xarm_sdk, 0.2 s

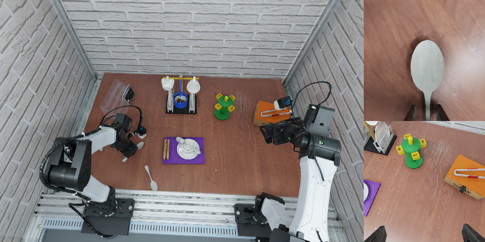R 250 -310 292, 69 20 -70, 29 -96 1, 82. L 253 261 17, 13 -10 -99, -65 -76 -1, 22. Camera -150 -5 932, 54 3 -84, 4 -100 -1
right.set_servo_cartesian([249.6, -309.6, 292.2, 179.5, -45.7, 17.4])
right.set_gripper_position(741)
left.set_servo_cartesian([253.0, 261.3, 17.1, -179.5, -9.5, -41.0])
left.set_gripper_position(203)

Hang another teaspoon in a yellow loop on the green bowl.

right.set_gripper_position(751)
left.set_servo_cartesian([250.5, 260.9, 13.1, -179.4, -9.5, -40.2])
left.set_gripper_position(210)
